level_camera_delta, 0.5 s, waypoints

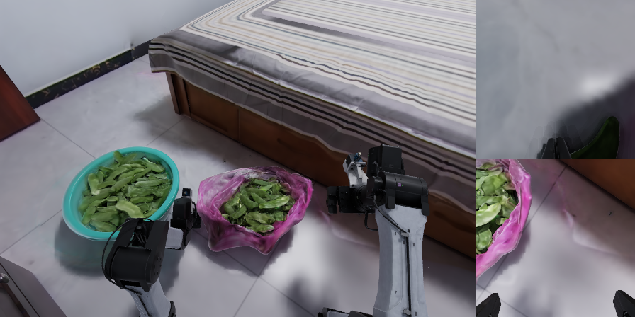R 295 584 357, 1 90 45, 100 0 -2, 95. L -194 873 494, -2 65 76, 100 4 0, 4. Camera 890, 0 75 67, 100 0 0

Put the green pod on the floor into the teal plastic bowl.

L495504445497502501499
